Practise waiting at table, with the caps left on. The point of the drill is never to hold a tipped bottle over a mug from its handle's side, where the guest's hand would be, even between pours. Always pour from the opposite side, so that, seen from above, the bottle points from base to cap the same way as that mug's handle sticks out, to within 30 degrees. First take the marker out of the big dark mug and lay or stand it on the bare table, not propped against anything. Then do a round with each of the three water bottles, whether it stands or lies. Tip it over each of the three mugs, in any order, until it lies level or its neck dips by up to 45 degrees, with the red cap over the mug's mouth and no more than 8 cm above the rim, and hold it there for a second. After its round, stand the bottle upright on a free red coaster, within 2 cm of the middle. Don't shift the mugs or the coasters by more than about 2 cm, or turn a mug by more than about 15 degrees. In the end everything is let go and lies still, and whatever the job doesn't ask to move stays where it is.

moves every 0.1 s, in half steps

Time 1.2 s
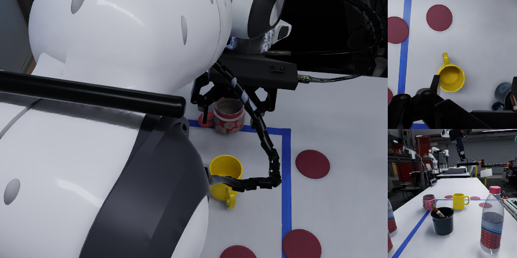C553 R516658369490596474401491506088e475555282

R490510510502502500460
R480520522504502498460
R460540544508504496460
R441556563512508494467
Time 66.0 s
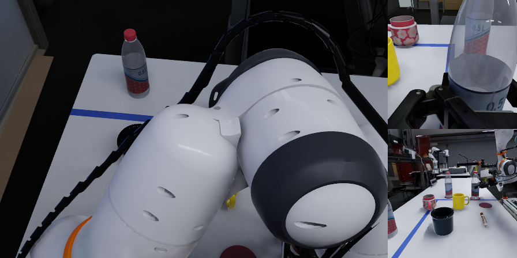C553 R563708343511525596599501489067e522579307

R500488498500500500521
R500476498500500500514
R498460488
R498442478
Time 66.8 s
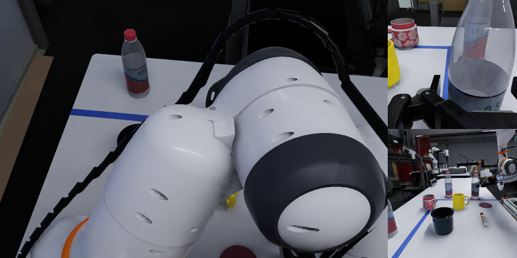C553 R563706342511524596599500489088e521577306

R498516518
R498516514
R498516508
R498514502
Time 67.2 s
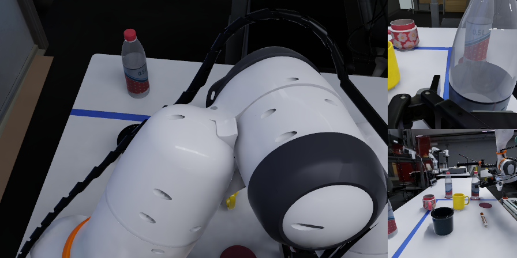C553 R563706344510524597599500489088e522578306

R498512500
R498510498
R498510500
R498508500
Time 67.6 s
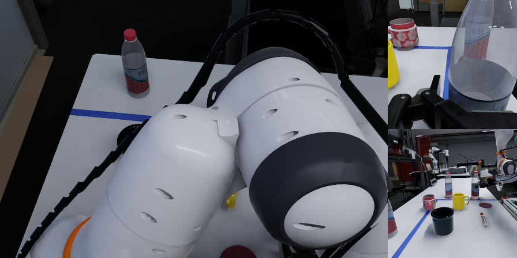C553 R563707344511524596599501489088e522578307

R498508500
R498504500
hold
hold
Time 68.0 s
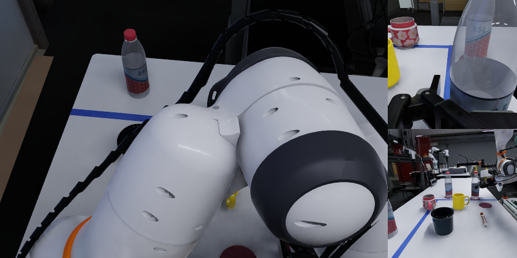C553 R563708344511524596599501489088e522579307

hold
hold
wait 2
R502496498496502500500
R502494498492504500500
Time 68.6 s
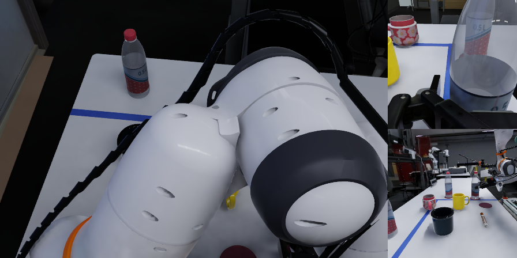C553 R563709344511526596599501489088e521578307

R500488494484508502500
R498478490478512504500
R490466476474516506500
R486456466474518506500
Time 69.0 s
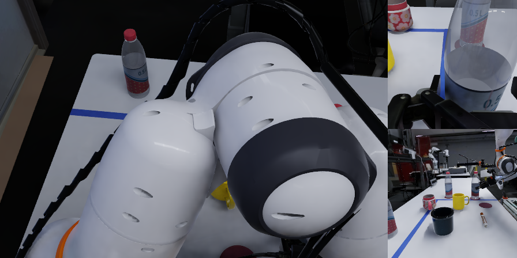C553 R564710341514539591599499485088e515573307

R484454472482514506500
R478456472490512504500
R474464472494506504500
R472474470494504506500
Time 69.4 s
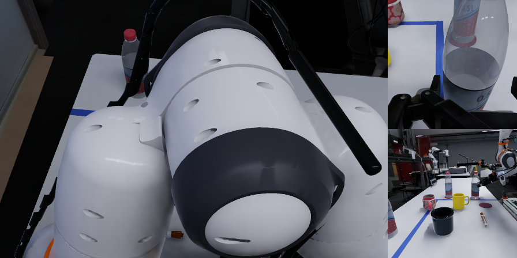C553 R564706337520547586598499478088e506566301

R472478472494500506500
R474480480496498506500
R474480484
R474482486
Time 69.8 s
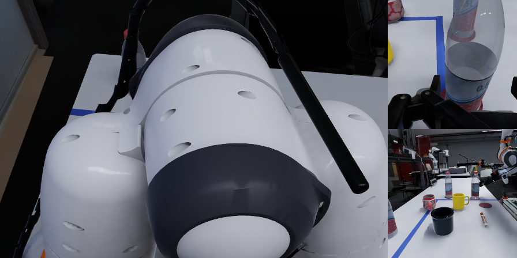C553 R563705333520549585597499477088e503564297

R474482484498496504500
R476484482
R480484488
R482484494
